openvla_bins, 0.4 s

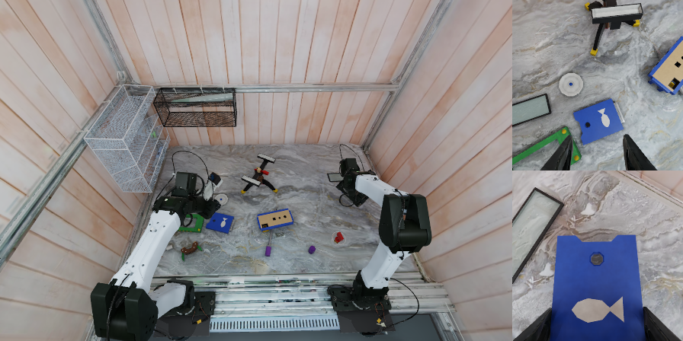R 433 108 960, 43 31 85, 56 65 -52, 78. L -160 123 806, 35 11 93, 83 43 -36, 47. Camera 880, 0 -63 -78

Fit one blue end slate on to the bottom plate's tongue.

93 133 115 107 84 162 176 128 128 128 128 128 128 129
